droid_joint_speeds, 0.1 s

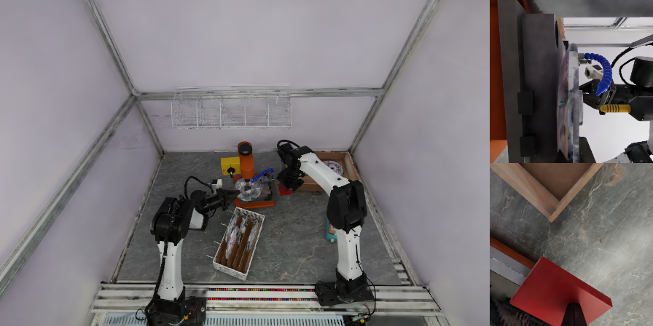R joints 17 121 109 -73 -1 71, 410 -176 102, 7 4 -100, -82 -57 -8, 0. L joints -14 128 51 78 57 -90, 412 55 98, 32 -95 1, -1 1 100, 6. Camera -93 58 882, 66 -5 -75, -10 -99 -2

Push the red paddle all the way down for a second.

[0.00, 0.00, -0.30, 0.32, 0.00, 0.00, 1.00, 0.00, 0.00, 0.00, 0.00, 0.00, 0.00, 1.00]
